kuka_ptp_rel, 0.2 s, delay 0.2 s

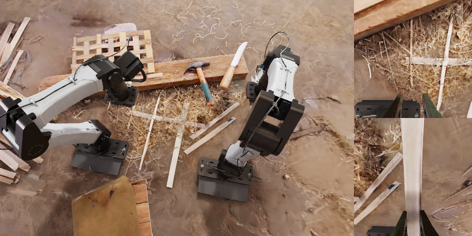R joints -14 87 67 -69 0 -17, 251 -300 122, 0 0 -100, 7 -100 0, 18. L joints -31 59 48 -71 -4 -31, 153 165 127, 15 0 -99, 2 -100 1, 29. Camera -203 -81 872, 41 7 -91, 20 -98 2

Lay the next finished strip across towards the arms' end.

R: PTP_REL {A1 5.00, A2 -0.47, A3 -0.40, A4 0.00, A5 -0.01, A6 0.70}
R: GRIP(0.0)
L: PTP_REL {A1 7.17, A2 0.51, A3 1.97, A4 0.74, A5 1.16, A6 7.24}
L: GRIP(29.0)
